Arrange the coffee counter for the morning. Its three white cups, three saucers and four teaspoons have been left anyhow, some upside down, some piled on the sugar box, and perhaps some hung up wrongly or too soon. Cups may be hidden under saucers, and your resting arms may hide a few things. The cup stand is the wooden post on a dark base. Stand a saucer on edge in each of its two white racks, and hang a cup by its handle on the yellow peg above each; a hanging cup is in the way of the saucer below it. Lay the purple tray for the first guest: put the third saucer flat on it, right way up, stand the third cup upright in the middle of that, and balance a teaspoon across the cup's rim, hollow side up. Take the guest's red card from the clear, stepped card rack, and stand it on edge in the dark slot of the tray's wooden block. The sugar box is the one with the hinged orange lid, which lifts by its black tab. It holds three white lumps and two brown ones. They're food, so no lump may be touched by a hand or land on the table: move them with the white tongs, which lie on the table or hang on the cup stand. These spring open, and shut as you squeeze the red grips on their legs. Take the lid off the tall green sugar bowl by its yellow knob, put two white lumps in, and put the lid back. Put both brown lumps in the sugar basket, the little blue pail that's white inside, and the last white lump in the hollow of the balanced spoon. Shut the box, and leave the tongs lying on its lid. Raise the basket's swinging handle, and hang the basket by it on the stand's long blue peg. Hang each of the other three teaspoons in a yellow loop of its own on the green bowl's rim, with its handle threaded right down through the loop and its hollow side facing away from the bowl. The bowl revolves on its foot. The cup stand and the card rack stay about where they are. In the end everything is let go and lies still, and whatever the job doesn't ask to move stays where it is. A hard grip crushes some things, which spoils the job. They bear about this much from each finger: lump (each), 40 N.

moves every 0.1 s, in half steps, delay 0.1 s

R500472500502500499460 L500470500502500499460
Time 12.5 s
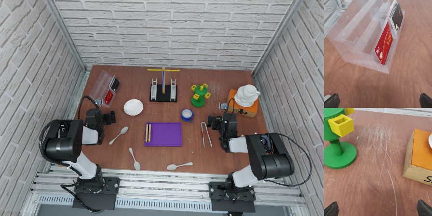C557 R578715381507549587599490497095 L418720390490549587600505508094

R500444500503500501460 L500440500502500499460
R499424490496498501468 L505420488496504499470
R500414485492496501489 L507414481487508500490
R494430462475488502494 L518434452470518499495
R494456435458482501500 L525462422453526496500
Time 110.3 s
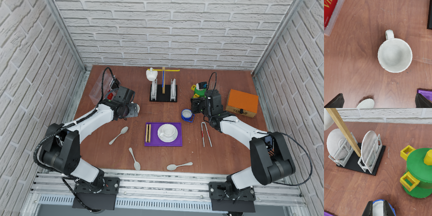C557 R542693390467555577594517528015 L455710382497587548599497512084

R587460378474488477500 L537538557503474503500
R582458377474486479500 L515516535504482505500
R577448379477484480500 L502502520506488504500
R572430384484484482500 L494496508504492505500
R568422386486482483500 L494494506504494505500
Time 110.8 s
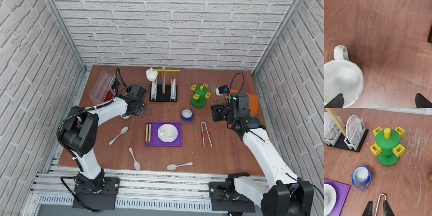C557 R563681371476566571596509525015 L462717390493588546597496523084

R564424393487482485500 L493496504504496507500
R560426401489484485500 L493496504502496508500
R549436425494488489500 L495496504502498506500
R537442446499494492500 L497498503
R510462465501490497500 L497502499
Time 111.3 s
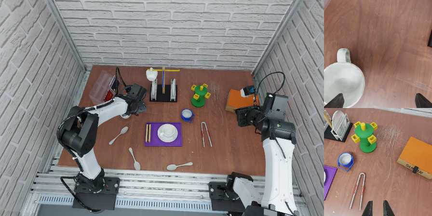C557 R582665356486571569598499520015 L461716391491587548597496525084

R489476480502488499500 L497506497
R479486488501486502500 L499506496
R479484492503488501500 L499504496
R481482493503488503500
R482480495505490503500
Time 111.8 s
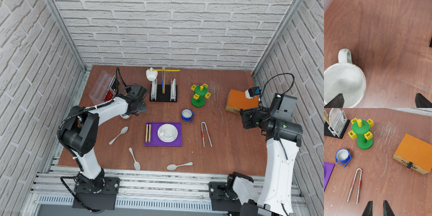C557 R584663353487572568598498521015 L461717391490587548597498525084

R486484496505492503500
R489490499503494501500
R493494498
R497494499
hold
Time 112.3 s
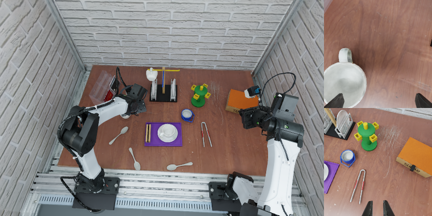C557 R582661353483570569597499525015 L461717390490587548597498525084

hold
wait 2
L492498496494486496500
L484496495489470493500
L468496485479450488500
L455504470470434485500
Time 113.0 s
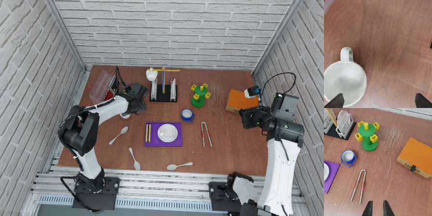C557 R582661353483570569597499525015 L461715391488588545595497531084

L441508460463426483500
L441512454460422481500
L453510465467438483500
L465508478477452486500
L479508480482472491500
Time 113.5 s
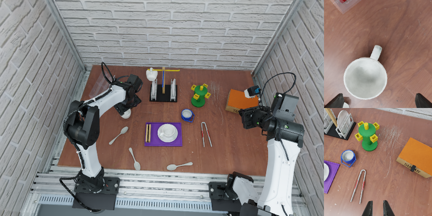C557 R582661353483570569597499525015 L452714391483595527575494566084

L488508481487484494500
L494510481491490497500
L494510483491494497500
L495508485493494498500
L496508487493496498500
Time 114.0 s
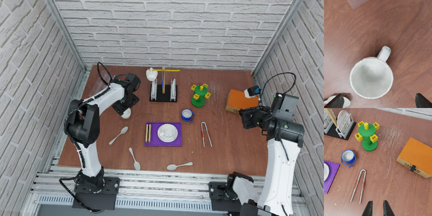C557 R582661353483570569597499525015 L451714390484596523569495572084

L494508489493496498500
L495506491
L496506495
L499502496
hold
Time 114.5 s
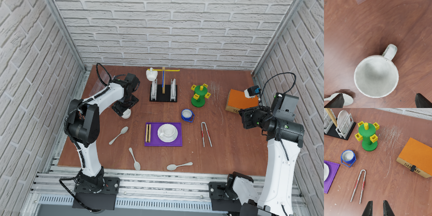C557 R582661353483570569597499525015 L450714389484597519568496574084

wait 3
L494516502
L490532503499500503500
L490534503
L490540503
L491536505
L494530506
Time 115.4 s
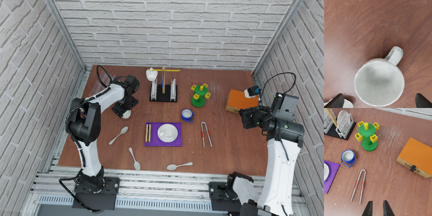C557 R582661353483570569597499525015 L449719389484597517567498574084

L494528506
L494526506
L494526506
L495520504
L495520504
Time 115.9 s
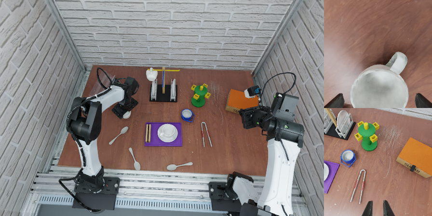C557 R582661353483570569597499525015 L448722390484597518566497575084

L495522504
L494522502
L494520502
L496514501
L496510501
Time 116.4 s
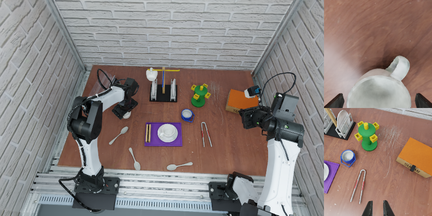C557 R582661353483570569597499525015 L448724390484597518566497575084

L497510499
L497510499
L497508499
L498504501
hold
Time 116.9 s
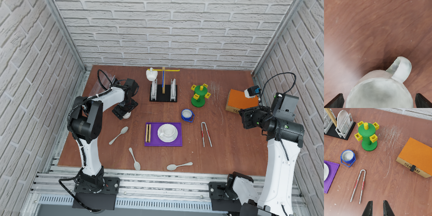C557 R582661353483570569597499525015 L448725390484597518567497574084

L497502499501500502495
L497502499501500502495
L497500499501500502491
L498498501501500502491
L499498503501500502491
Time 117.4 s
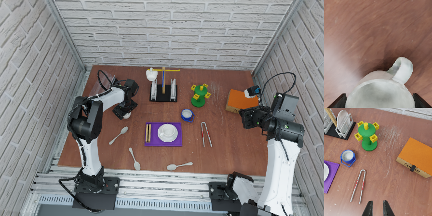C557 R582661353483570569597499525015 L448726390484597518567497574074

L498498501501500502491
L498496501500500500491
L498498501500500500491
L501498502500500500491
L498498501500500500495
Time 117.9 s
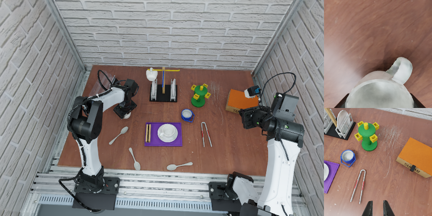C557 R582661353483570569597499525015 L448726390484597518568497574065

L498498501500500500495
L498498501500500500495
L500498500500500500506
L500498500
hold
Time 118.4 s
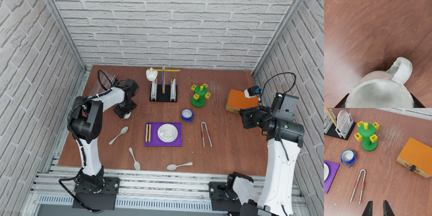C557 R582661353483570569597499525015 L448726390484597518568498574065

L500486500
L500474500
L499452496
L498430494498500501500
L499410503504500501500
L501396508509498501500
L521408520521502506500
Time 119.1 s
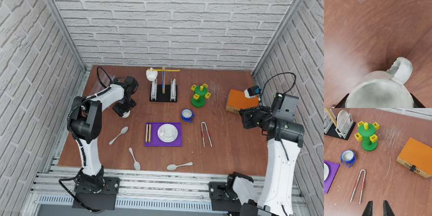C557 R582661353483570569597499525015 L447722389482597515568501574065

L545426528528506510500
L577446532538512513500
L608454537545516515500
L637454542556518511500
L655456543564518509500
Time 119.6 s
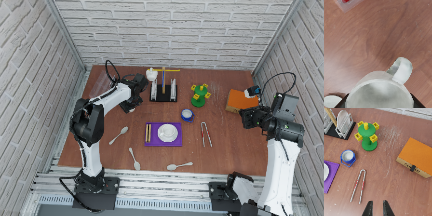C557 R582661353483570569597499525015 L459712392477592531574497567065

L665462529565516506500
L669466517564516503500
L659462504559514496500
L651456498556514492500
L628450507551510488500
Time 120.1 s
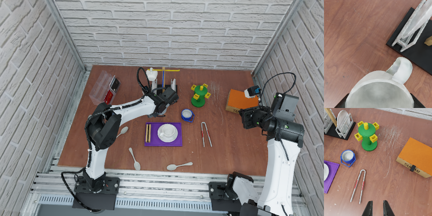C557 R582661353483570569597499525015 L490710390480578560586485548065

L614448516546510487500
L608444541546508485500
L609438559546510485500
L610430587549510484500
L610422599552512485500
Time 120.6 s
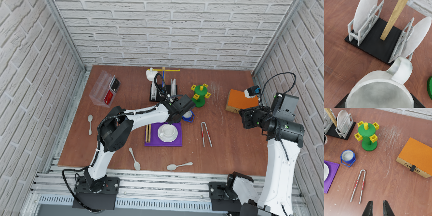C557 R582661353483570569597499525015 L511706394489563577590473535065

L610410612558508485500
L610400620563506486500
L591400612561502487500
L568402600558498485500
L544408585551496483500
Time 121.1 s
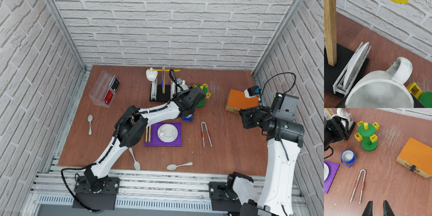C557 R582661353483570569597499525015 L530699413496540592591463520065

L535408575550494480500
L508426552537494484500
L483442531525496488500
L482452514517498488500
L489454506513500489500
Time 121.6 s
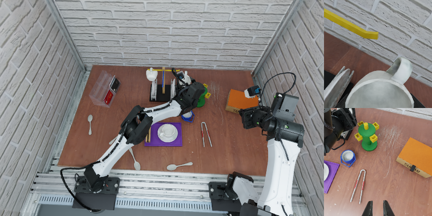C557 R582661353483570569597499525015 L532697425494525597590460516065

L503430501516502484500
L512418498519502479500
L512422498517502480500
L511422496515502481500
L510428497513502483500
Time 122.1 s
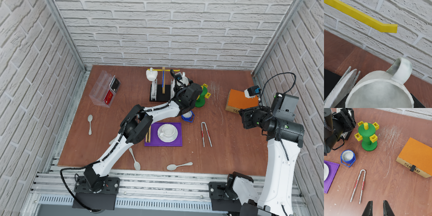C557 R582661353483570569597499525015 L530698426493524597590460516065

L508436498512502486500
L504458499509500489500
L504488499
L504512499
L504520499
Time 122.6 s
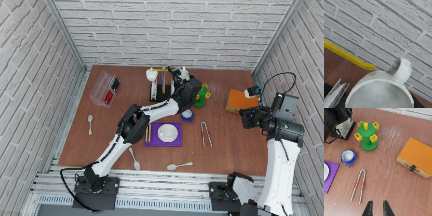C557 R582661353483570569597499525015 L530687426495517598586451513065

L504520499
L504520499
L504520499
L504520499
L502518499
L502518499
L501516502
L501516502
L501512502
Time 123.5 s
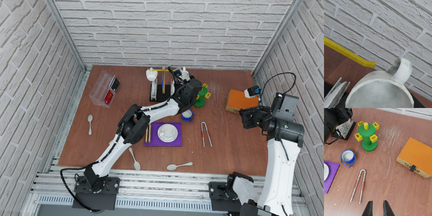C557 R582661353483570569597499525015 L530688426495518598587452513065

L501506502
hold
L501494502
L501494502
L500494500
L496502501
L495508504500502500500
L493514504
L492516502
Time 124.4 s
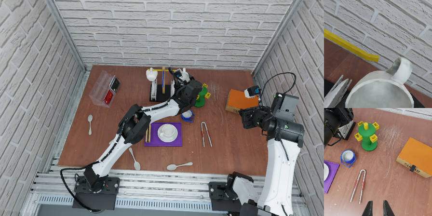C557 R582661353483570569597499525015 L530690426495519598587453514065

L488516502
L484514501
L482506502
L484494503
L487480506
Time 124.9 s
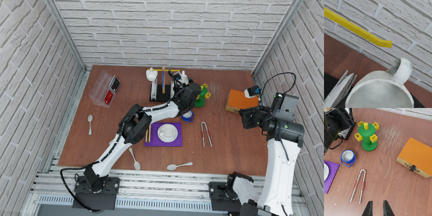C557 R582661353483570569597499525015 L529695425494521598588456515065

L490470507503502495500
L491470505503502495500
L491470505
L491470505
L491472505
L492472502
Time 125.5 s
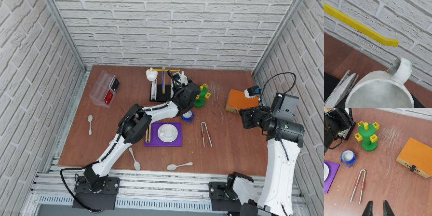C557 R582661353483570569597499525015 L528695426495521598588455515065

L497474499
L501482497
L503494497
L504506499
L504510499
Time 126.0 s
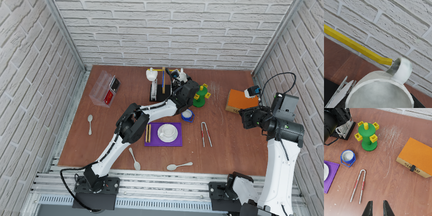C557 R582661353483570569597499525015 L527691426495519598587453513065

L504508499
L502508499
L502508499
L502508499
L502508499
L500508500
L500508500
L508504499
L514500498
L516498499
L511498501
L506504500498500501500
L497516499
L491518499
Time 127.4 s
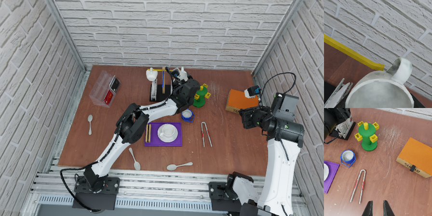C557 R582661353483570569597499525015 L528688426496518598587452513065

L489518499
L491514499
L497498499
L498490501
L498488501
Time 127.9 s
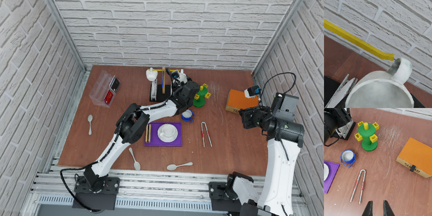C557 R582661353483570569597499525015 L528692426496521598588454513065

L498488501
L498488501
L498490501
L498490501
L498490501
L498490501
L498490501
L498492501
L498496501
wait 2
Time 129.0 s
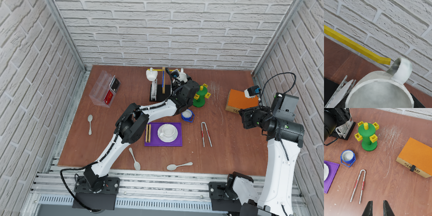C557 R582661353483570569597499525015 L528690426496520598587453513065

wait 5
L494502500
L490502501
L488500502
L486492502
L486488502
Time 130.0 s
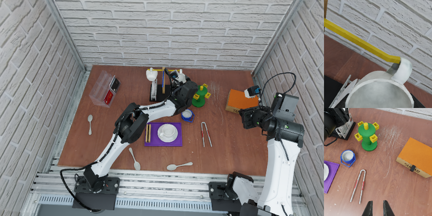C557 R582661353483570569597499525015 L526692426495521598588454514065

L488486502
L484490503
L480496504
L475500506
L470502505503494501500
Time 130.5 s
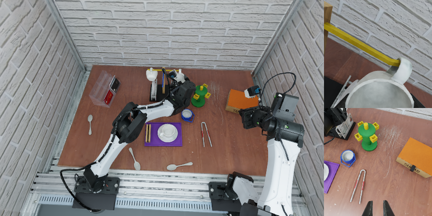C557 R582661353483570569597499525015 L525691425499521598587452511065

L469502508501492504500
L465506509501490504500
L459512511501490504500
L459512511499488504500
L459512511499486504500
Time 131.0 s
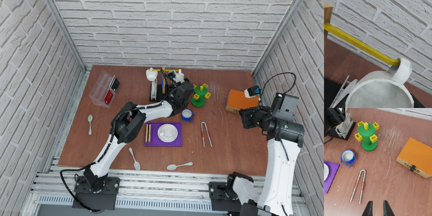C557 R582661353483570569597499525015 L525691424502519598587451508065

L460512513500486506500
L460512513498486507500
L460512513498484507500
L460512513498484507500
L462512512498484507500
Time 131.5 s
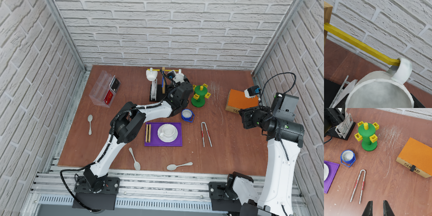C557 R582661353483570569597499525015 L525691424503519598586450507065

L462512512498484507500
L464512512497486505500
L465512509497486505500
L473512507497488505500
L482512504497492503500
L499514496
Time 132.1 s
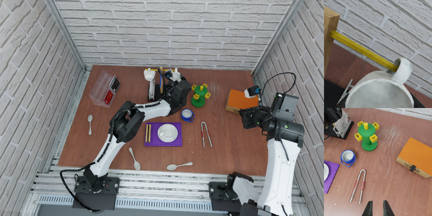C557 R582661353483570569597499525015 L517691427493519598587452515065

L543508484497516499500
L557506480499522498500
L553506483499520498500
L550504486499520498500
L541500491499516496500
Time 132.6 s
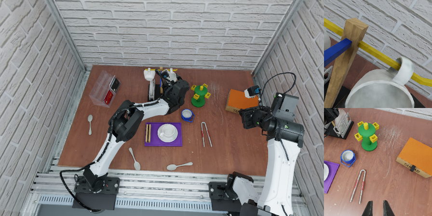C557 R582661353483570569597499525015 L514692428489519597586454519065

L527502498499512498500
L519502500500508500500
L515502500500506500500
L510502499
L504502501
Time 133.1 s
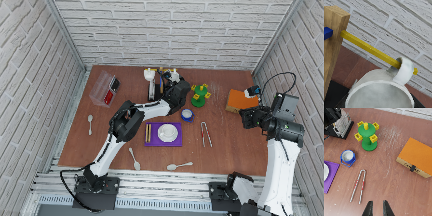C557 R582661353483570569597499525015 L518692427495520598587453514065

hold
hold
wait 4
L498498507
L497496509
L497494509
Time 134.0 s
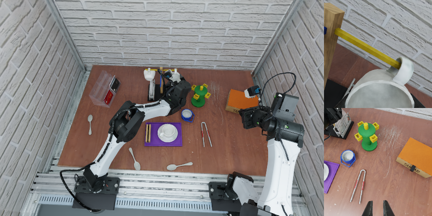C557 R582661353483570569597499525015 L519692427496519598587453513065

L494496506
L494496506
L493496504
L494496506
L494496506
L493496504
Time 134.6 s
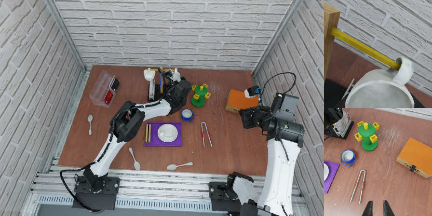C557 R582661353483570569597499525015 L520691427496520598587453513065

L493498504
L495498504
L496498501
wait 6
L494496502
L490494503
L486496502
L482496502
L478498503
L475498502
L479496500
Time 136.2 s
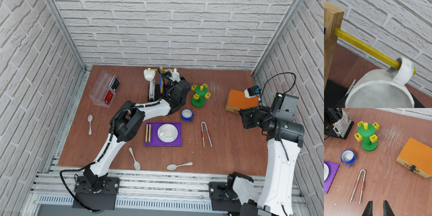C557 R582661353483570569597499525015 L519692428495519598587453514065

L481500500
L481500500
L481500500
L481500500
L481500500
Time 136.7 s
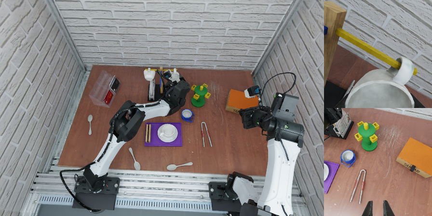C557 R582661353483570569597499525015 L518692428496518598586451512065

L483500499
L489500499
L495500497
hold
hold
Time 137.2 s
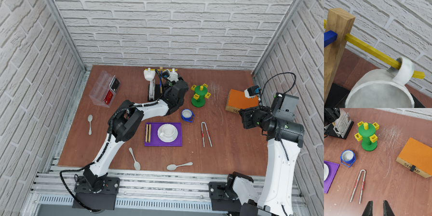C557 R582661353483570569597499525015 L516692428496519598587452513065

hold
hold
hold
R482520489499486498508 L502500499500500500522
R466540479499472498508 L502500499500500500522
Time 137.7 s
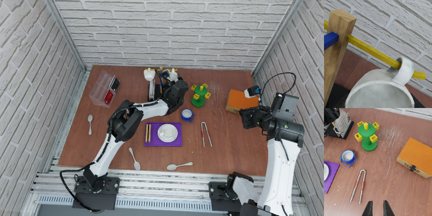C557 R582661353483570569597498525016 L516692428495520598587453514069

R435572460498446494505 L502498499500500500513
R410592449499424492500 L503496501
R396602443501408491500 L503492489
R393604442505404490500 L501488477503498497500
R396604443506406492500 L502486460
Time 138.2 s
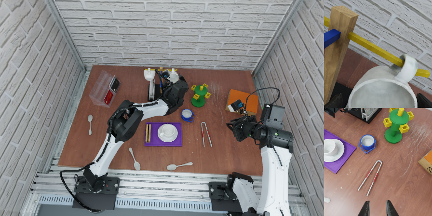C557 R570675346464573558582495557022 L515694427495521598588455514086

R397602443506410492500 L502476449504496494500
R399600446504414494500 L513468429506498492500
R399598448505418496500 L521464415506502492500
R399600448504420499500 L503466417501506497500
R399602448504420499500 L483470428499512503500
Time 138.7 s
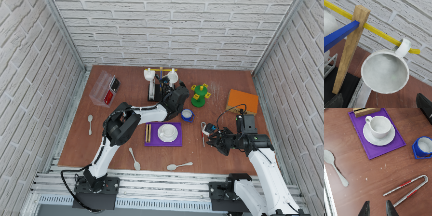C557 R549696335442575531536490593022 L515692415496523597589456514086

R404600445500424500500 L447472433491518511500
R408596443498428501500 L427474435485524518500
R432578444494444500500 L404474430478532524500
R451566444489456497500 L390478426474536529500
R475536462492476501500 L381486418469538533500
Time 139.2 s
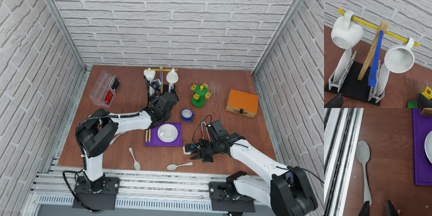C557 R531716325438578497489495599022 L500686400505531595593465507086

R491522471492486501500 L384494413465542536500
R501512477492494501500 L388504408464544537500
R502512474489496499500 L389512403462546539500
R504512473487496500500 L392514400460550538500
R503512472487496498500 L394512400460552538500
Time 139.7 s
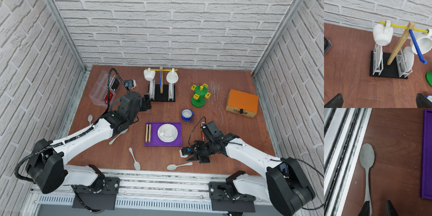C557 R528718324438578494482493598022 L471677383516546587598480493086

R504512473489496499500 L399508402462552533500
R505508477491498499500 L406506404464552531500
R505504484493500498500 L420494414469550527500
R503500491 L434476425475548521500
L444470436480544517500
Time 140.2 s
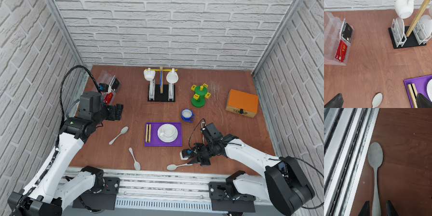C557 R528720321438578490481498598022 L444673367521563574597494478086

L447472441482542514500
L447470460487530513500
L447466479492518509500
L475476493497516503500
L499490503496516501500
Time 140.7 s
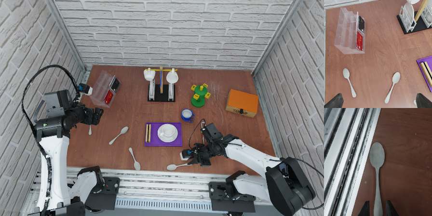C557 R528719320438578490481498598022 L427665357519570569596502472086

L516498503497516499500
L515494508499512498500
L512490511501510496500
L513490513501508496500
L510490511501506497500
